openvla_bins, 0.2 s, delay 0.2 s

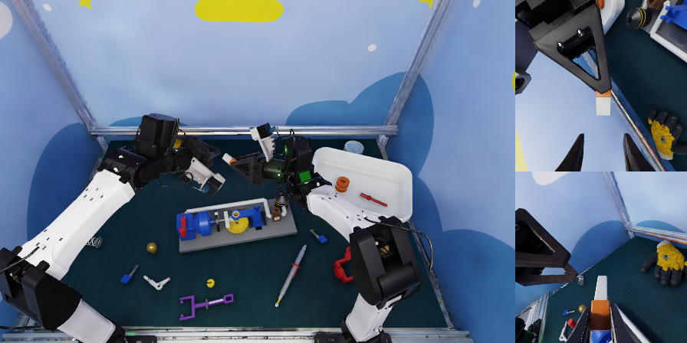R -57 -22 805, -94 -16 29, 33 -33 89, 16. L -120 -38 772, 60 -9 80, -52 72 47, 37. Camera 883, 0 -64 -77

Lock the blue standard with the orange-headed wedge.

128 128 128 128 128 128 0 135 129 134 128 128 128 97
